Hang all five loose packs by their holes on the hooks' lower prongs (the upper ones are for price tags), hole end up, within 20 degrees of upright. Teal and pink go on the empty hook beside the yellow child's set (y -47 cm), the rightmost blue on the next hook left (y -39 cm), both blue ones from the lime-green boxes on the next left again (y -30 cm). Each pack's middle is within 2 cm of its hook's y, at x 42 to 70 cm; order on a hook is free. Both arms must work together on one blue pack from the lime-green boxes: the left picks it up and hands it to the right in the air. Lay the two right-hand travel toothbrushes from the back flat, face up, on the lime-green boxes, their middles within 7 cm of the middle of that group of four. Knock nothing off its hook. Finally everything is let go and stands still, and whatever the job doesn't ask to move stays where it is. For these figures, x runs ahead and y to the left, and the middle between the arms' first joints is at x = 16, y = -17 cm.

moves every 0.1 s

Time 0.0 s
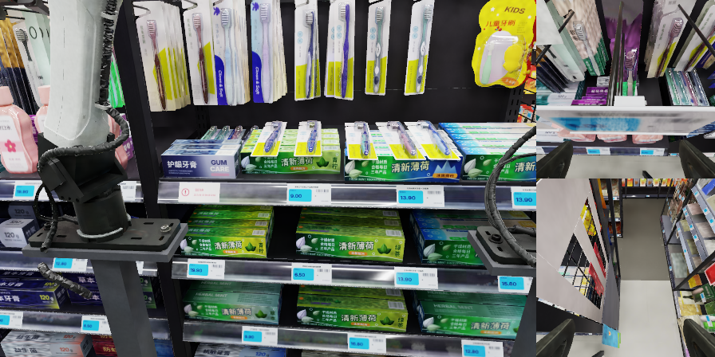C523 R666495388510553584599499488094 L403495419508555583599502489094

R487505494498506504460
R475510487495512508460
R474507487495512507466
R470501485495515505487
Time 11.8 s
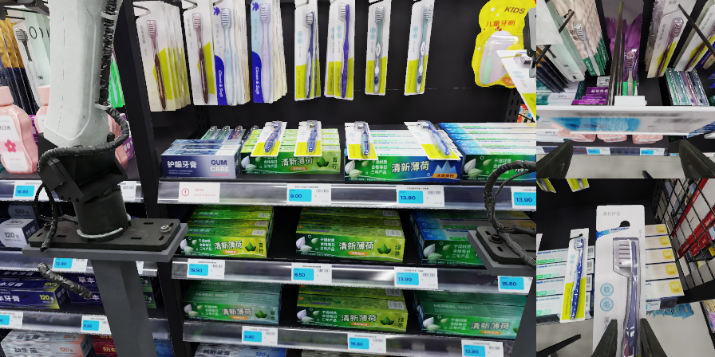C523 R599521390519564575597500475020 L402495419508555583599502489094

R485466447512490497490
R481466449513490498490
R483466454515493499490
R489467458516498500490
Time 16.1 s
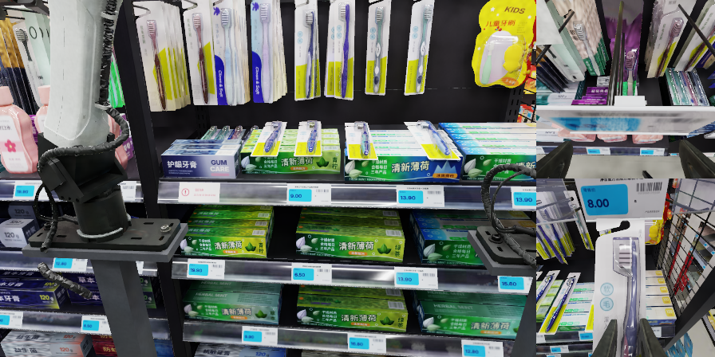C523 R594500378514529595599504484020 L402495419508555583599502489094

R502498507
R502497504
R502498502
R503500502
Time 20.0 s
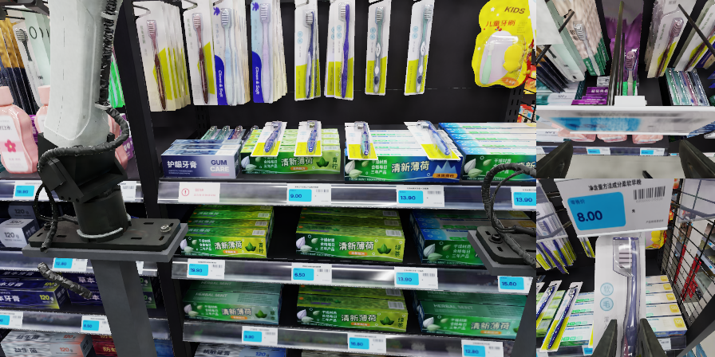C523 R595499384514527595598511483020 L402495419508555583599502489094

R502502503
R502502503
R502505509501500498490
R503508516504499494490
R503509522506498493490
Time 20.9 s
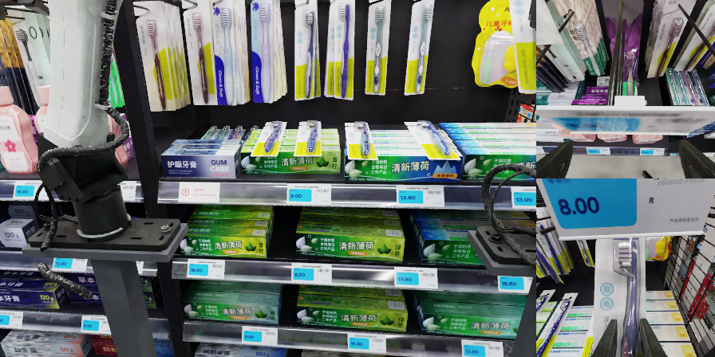C523 R596503396513516598599506486020 L402495419508555583599502489094

R505506522510501497490
R506506521511502497490
R505507521513501497490
R504504514509501497490
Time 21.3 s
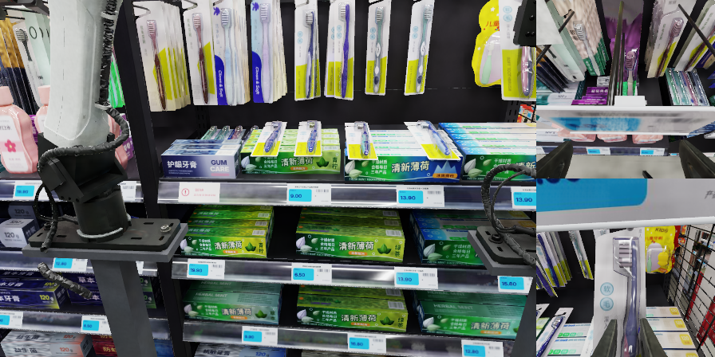C523 R597506403513504599599506487020 L402495419508555583599502489094

R503501506505501498490
R502499501502501499523
R502499500501501499523
R502499499501501499516
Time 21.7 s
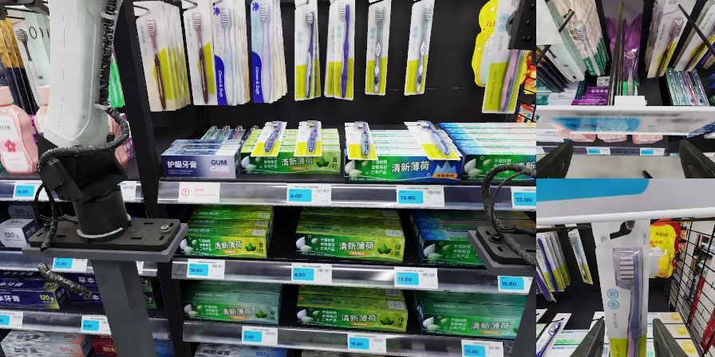C523 R597506404513501599599506487042 L402495419508555583599502489094

hold
hold
R502501499
R502512498493501500500
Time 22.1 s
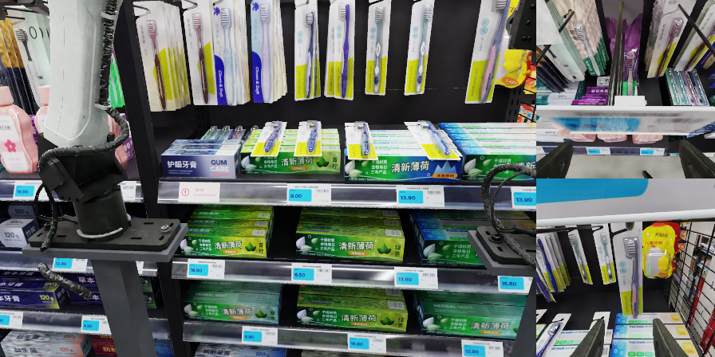C523 R597506404513501599599506487042 L402495419508555583599502489094

R501524497487501501500
R491534492482496500500
R481540488478492500500
R481532487482492500500
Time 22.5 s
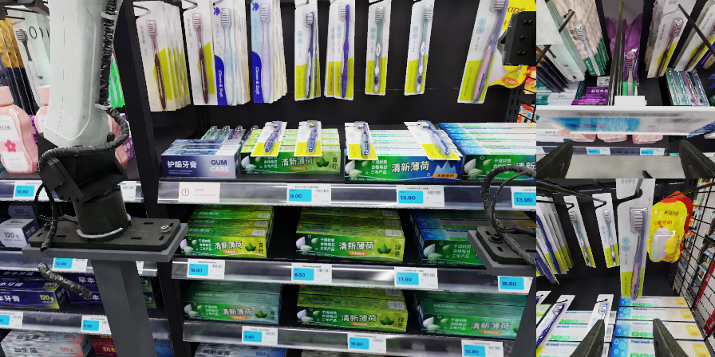C523 R593515404506515599600505493042 L402495419508555583599502489094

R479529487481492500500
R482527488481493499500
R476528492478492500500
R476530496475494501500
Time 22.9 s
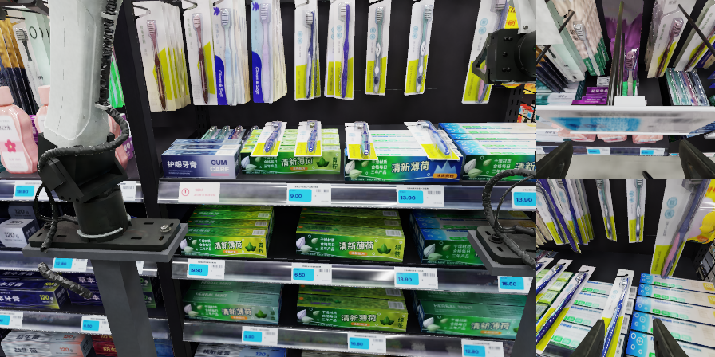C523 R583523402492532594600503508042 L402495419508555583599502489094

R475529502473497502500
R476524505475500502500
R476518509478505502500
R475513512482507502500
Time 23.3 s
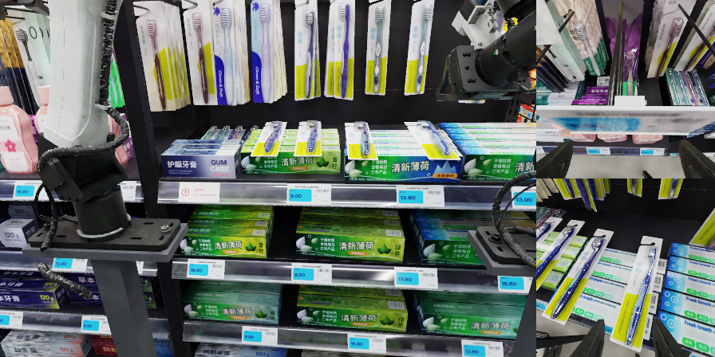C523 R571534403485558580599505515042 L402495419508555583599502489094

R474509515486510501500
R475505520490513501500
R472502523494515501500
R471500526497517501500
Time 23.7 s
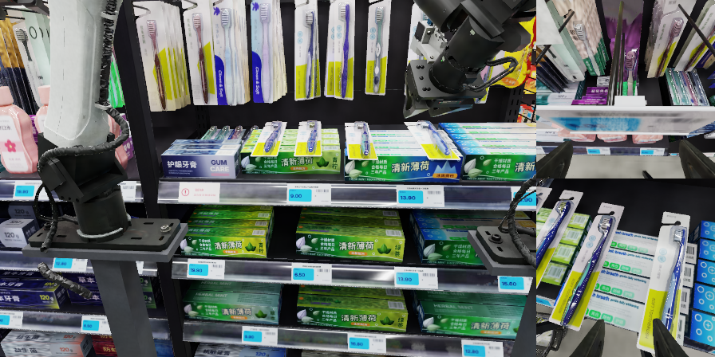C523 R560541408491572569599503510042 L402495419508555583599502489094

R482495520501515501500
R484495520503516501500
R485494520505515500500
R481498521503514499500
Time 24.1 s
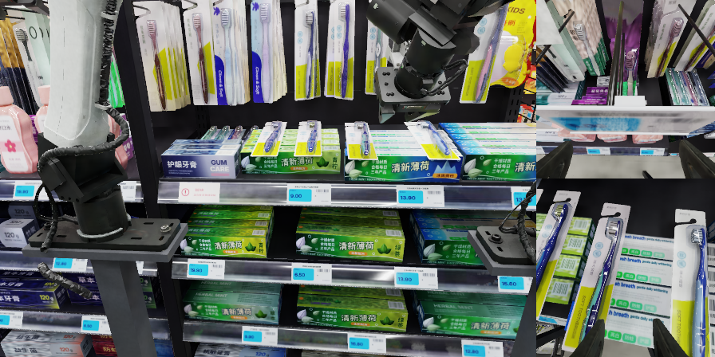C523 R552544412498574568600502501042 L402495419508555583599502489094

R484499518504513498500
R489496516505512499500
R492495514505511499500
R495495512505510498500
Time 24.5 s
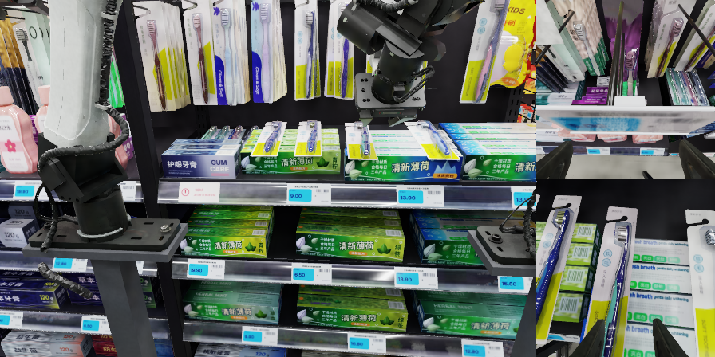C523 R547546416503573569600501494042 L402495419508555583599502489094

R496495510504509498500
R497495509504508497500
R497496508503507497500
R497496508503507497500
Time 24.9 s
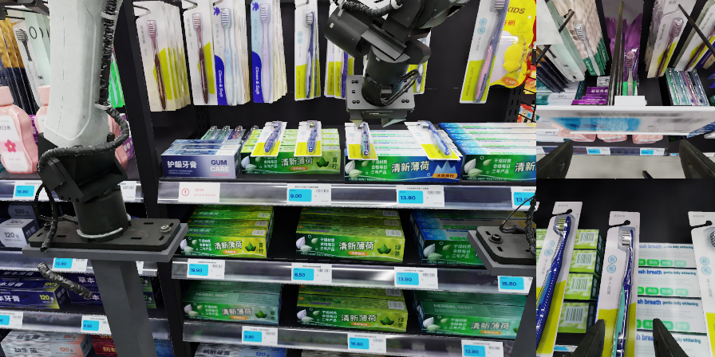C523 R545547418506572570600501490042 L402495419508555583599502489094

R498496507503506497500
R500495506503506497500
R502495504503505497500
R503494504502505497500
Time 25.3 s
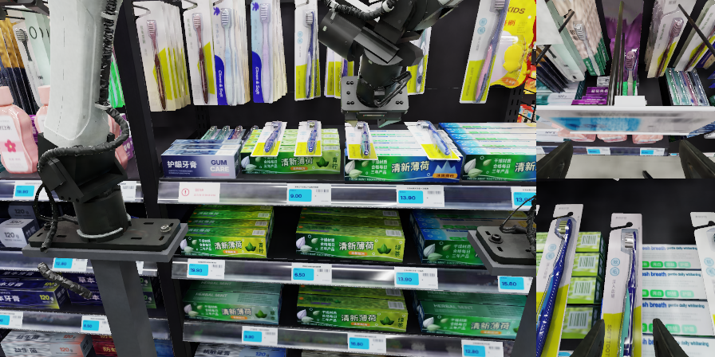C523 R543547419508571570599501488042 L402495419508555583599502489094

R504495503502504497500
R504495503502504497500
R504496502501504496500
R505496502501504496500
R504496502501504496500
R505496502501503496500
R505496502501503496500
R505496502501503496500
R505496502501503496500
R505496501501503496500
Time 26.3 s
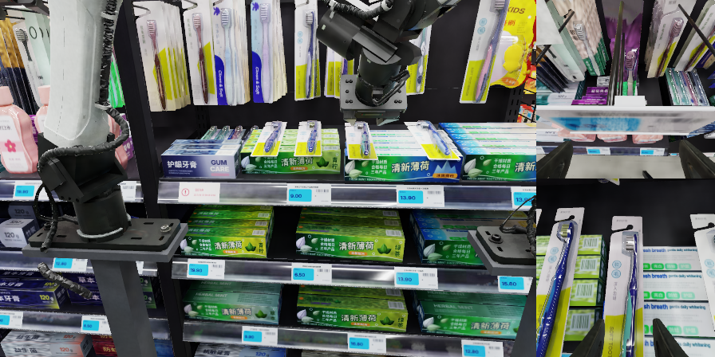C523 R543546420508570571599502487042 L402495419508555583599502489094

R505497501501503496500
R505500499500503496500
R505502498499502496500
R505502497499502496500
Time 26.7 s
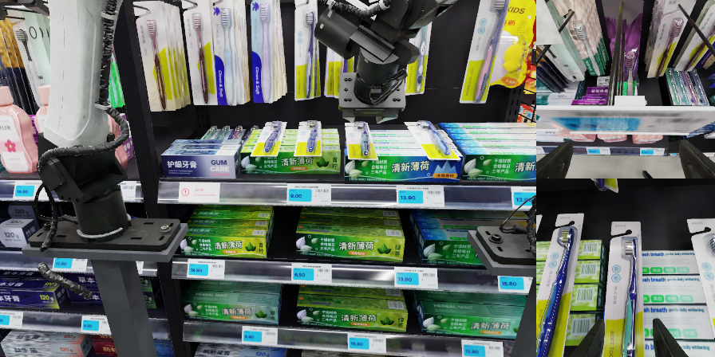C523 R543546421509569572599501486042 L402495419508555583599502489094

R505501497499501497500
R505501497499501497500
R505507501494501497500
R506514506490501498500
R506520509487500499500
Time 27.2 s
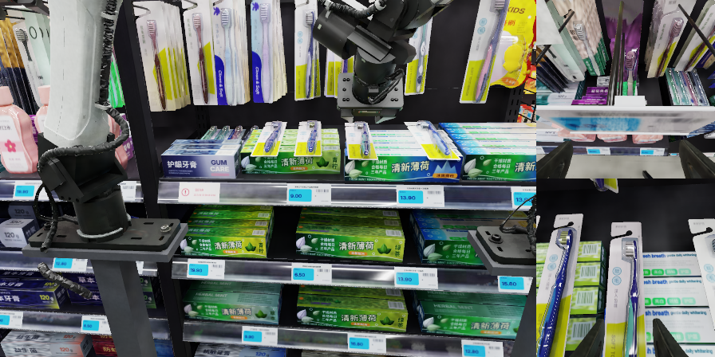C523 R543547423510570570599501484042 L402495419508555583599502489094

R506524509484500500500
R504524509482498500500
R502523510481496501500
R502522505481496500500
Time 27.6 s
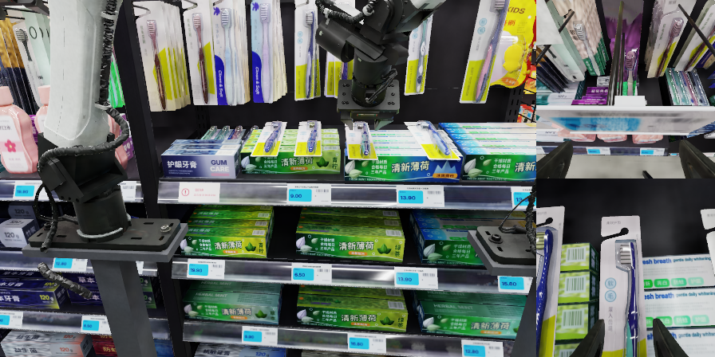C523 R545552429510579561598502481042 L402495419508555583599502489094

R502522499481495500500
R501517494485495499500
R502512491489496499500
R502509490491497499492
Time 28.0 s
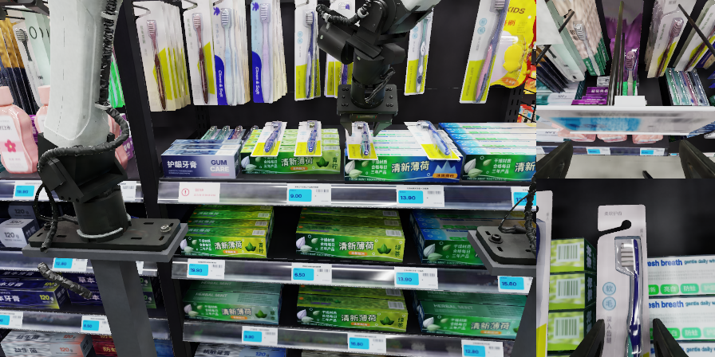C523 R544555430508584554599501483040 L402495419508555583599502489094

R502507491493497498492
R503506492493498498484
R503506493494498498484
R503506493494498498484
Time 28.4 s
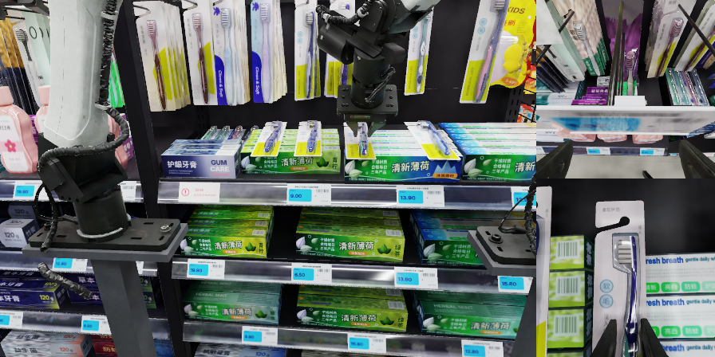C523 R544555429508584553599501484021 L402495419508555583599502489094

R503506493494498498487
R503506494494498498487
R503506494494498498492
R503506494494498498492
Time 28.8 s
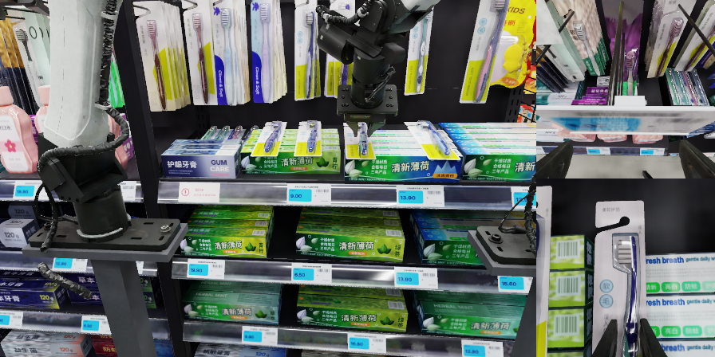C523 R544555429508584553599501484020 L402495419508555583599502489094

R503499490498498498492
R502493486501498497490
R501484479509499496490
R502476472517499495490
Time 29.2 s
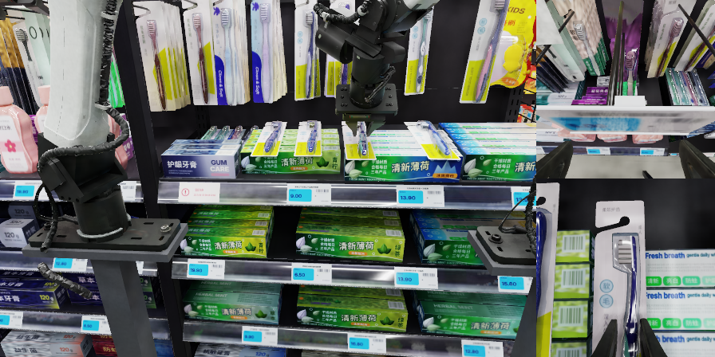C523 R543554426508583556599500487020 L402495419508555583599502489094

R515473468513498496490
R527473473508499499490
R534475477502499500490
R541483472497497498490
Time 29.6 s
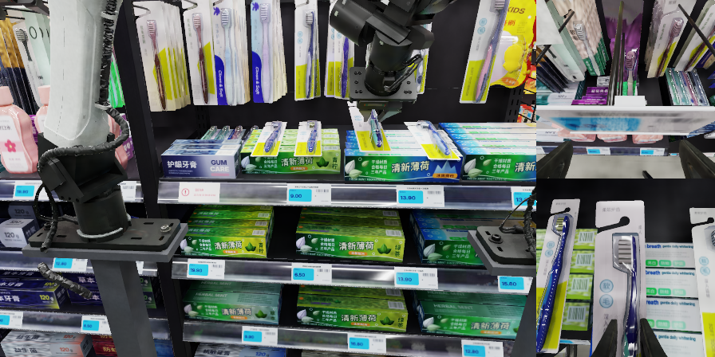C523 R547544418503577564599504490020 L402495419508555583599502489094

R542491467493494496490
R541497463490492496490
R539499461489490497490
R538500460489490498490
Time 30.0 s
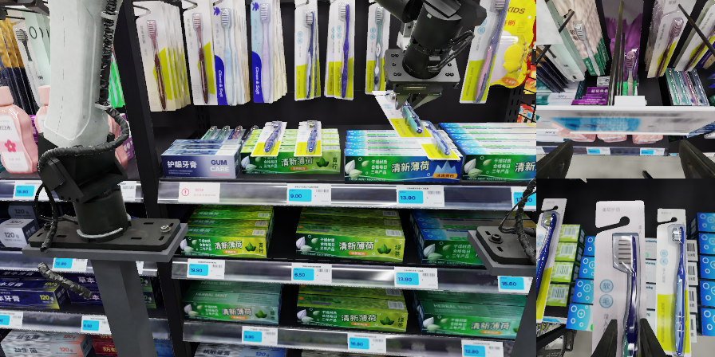C523 R559538411500578562600504494020 L402495419508555583599502489094

R537501460489489498490
R536502460490490499490
R535503460490490499490
R533503460491491499490
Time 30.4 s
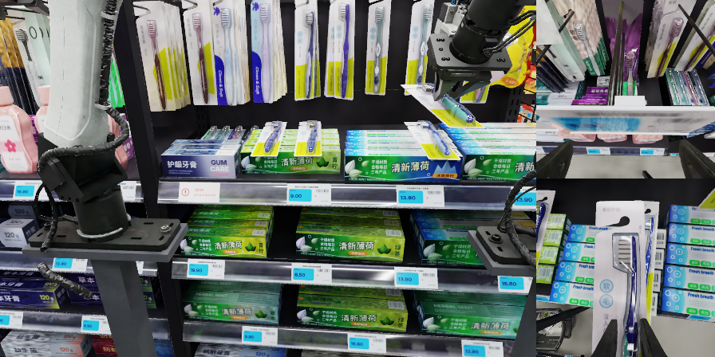C523 R571533403497580560600506497020 L402495419508555583599502489094

R533502461494493499490
R532502463496495498490
R526503468497496498490
R527503474500499497490
